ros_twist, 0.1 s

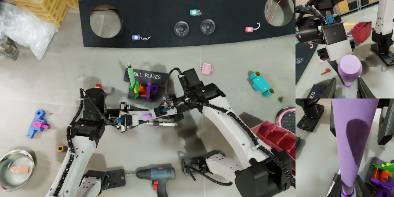R 224 -44 179, -6 78 -63, 97 20 15, 21. L 213 6 240, -7 -98 -18, -94 12 -31, 35. Camera 87 17 829, 30 -5 -95, -15 -99 0

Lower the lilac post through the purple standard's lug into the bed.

right_twist: {linear: {x: -0.001, y: 0.003, z: -0.001}, angular: {x: 0.00, y: 0.00, z: 0.00}}
right_gripper: {position: 0.000}
left_twist: {linear: {x: 0.036, y: 0.088, z: 0.054}, angular: {x: -0.03, y: -0.09, z: 0.09}}
left_gripper: {position: 0.036}
